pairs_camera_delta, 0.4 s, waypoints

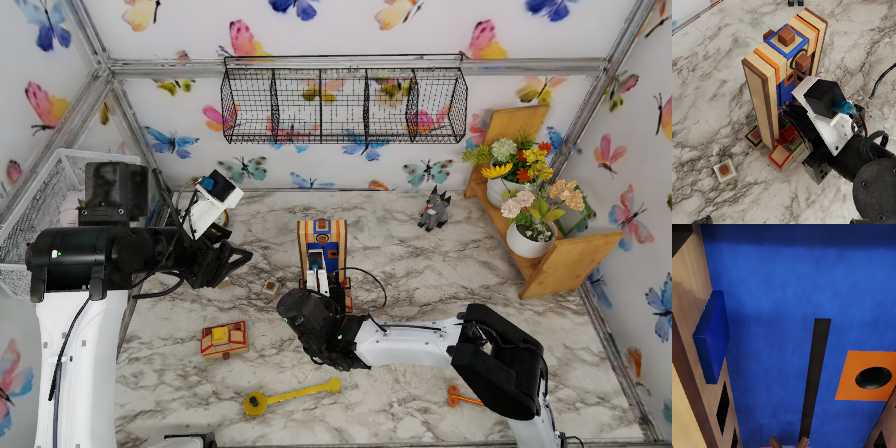R -34 108 850, -3 -55 84, 100 -4 1, 10. L -155 32 604, 55 0 84, 70 54 -46, 53. Camera 867, 0 -65 -76

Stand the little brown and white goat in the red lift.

R: position x=-1 y=-4 z=+4 rotation rx=+0.8 ry=-1.3 rz=+1.2 grip=-5 | L: position x=+0 y=+0 z=+0 rotation rx=-0.1 ry=+0.0 rz=+0.0 grip=+1
